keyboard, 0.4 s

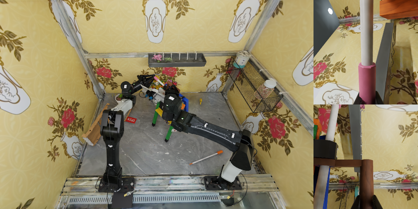R 81 469 517, 20 -2 98, 0 -100 -2, 15. L -29 514 671, 87 -32 37, 23 94 25, 16. Camera 889, -1 76 65, 100 1 0

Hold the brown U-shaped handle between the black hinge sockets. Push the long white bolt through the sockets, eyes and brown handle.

R> a1 r3 w4 k3 q1 l2 x15 L> d2 f1 s1 k5 j8 x16
